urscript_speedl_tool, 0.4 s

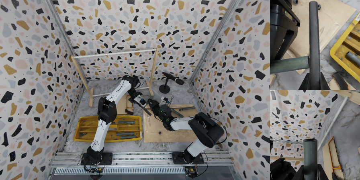R 126 731 497, -47 15 87, 28 96 -1, 19. L 52 736 463, 48 83 -29, -74 20 -64, 14. Camera 894, 1 77 64, 100 -1 0

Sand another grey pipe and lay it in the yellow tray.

speedl(in_tool([-0.002, -0.001, -0.001, 0.00, -0.02, 0.01]), a=5) # right
rq_move(255) # right
speedl(in_tool([0.000, -0.001, 0.001, 0.00, 0.00, 0.00]), a=5) # left
rq_move(255) # left
